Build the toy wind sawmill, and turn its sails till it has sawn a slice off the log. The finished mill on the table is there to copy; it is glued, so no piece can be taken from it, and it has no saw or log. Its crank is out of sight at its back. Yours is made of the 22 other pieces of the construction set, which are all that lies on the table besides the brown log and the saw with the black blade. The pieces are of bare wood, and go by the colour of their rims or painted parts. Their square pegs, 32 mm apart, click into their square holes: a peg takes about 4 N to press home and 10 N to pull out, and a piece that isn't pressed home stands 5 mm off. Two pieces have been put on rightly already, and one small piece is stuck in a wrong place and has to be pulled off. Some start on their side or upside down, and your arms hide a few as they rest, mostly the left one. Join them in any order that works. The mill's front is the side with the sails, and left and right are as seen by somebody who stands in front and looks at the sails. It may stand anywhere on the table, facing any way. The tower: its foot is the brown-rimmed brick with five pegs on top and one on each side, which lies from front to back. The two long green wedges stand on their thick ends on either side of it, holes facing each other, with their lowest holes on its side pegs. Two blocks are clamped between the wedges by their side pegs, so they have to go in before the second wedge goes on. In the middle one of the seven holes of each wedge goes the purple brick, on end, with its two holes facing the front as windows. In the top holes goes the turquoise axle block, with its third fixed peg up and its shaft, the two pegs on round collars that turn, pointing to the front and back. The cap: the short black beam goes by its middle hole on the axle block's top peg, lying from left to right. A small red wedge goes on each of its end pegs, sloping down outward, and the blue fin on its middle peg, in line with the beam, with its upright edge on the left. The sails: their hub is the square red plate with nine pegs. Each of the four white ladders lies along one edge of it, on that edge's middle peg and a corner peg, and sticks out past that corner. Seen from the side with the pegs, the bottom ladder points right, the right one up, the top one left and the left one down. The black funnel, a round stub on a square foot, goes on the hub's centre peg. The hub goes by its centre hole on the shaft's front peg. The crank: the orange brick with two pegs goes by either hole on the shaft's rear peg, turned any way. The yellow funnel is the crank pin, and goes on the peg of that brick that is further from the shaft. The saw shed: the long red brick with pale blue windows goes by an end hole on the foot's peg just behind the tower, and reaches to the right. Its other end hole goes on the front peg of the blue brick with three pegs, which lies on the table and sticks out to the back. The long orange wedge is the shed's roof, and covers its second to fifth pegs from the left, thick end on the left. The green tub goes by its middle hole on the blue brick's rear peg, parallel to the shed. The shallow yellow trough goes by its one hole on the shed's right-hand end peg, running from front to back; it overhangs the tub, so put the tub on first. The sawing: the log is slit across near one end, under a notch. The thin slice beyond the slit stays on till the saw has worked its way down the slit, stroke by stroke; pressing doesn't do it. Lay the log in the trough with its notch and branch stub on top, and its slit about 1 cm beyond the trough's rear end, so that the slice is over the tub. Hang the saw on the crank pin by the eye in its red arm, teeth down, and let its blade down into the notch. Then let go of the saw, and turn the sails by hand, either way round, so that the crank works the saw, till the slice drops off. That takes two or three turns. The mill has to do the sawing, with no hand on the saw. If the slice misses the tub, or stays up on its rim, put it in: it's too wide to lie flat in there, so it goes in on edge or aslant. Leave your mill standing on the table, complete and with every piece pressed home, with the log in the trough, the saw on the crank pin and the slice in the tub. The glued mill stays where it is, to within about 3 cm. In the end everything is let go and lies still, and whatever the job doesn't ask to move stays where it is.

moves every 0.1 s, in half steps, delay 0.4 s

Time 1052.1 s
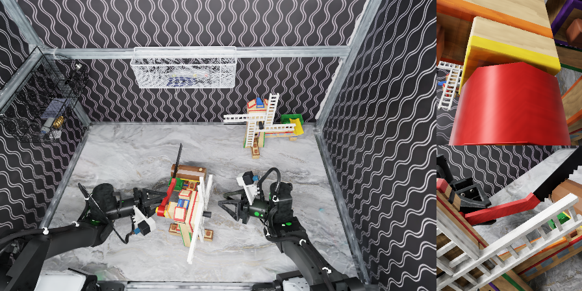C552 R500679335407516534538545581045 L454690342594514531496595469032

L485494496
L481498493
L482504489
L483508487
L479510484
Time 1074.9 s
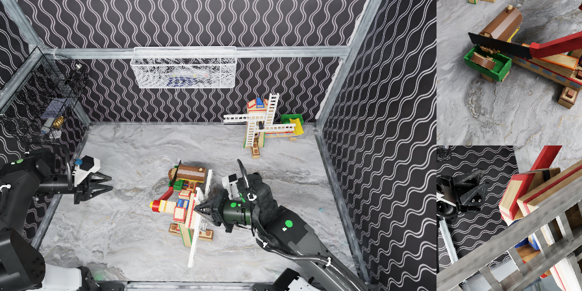C552 R483652319412540525534591477000 L413670345580551531537499407033

R504482509504490501500
R502482507504490501500
R504480509504490501500
R504480516504492501500
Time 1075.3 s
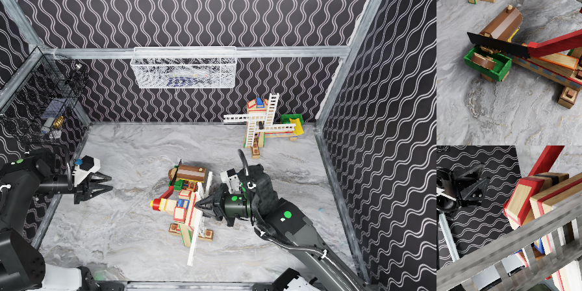C552 R483651322410540520535591478000 L413670345580551531537499407033

R504482509503492503500
R503484503503494503500
R503484497503494503500
R502484499504496501500
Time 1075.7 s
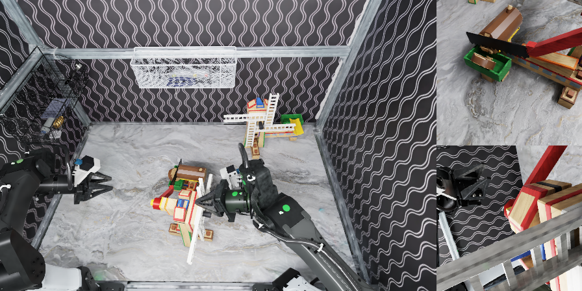C552 R483651324410540518536591479000 L413670345580551531537499407033

R502486499
R502486499
R502488501
R502492501
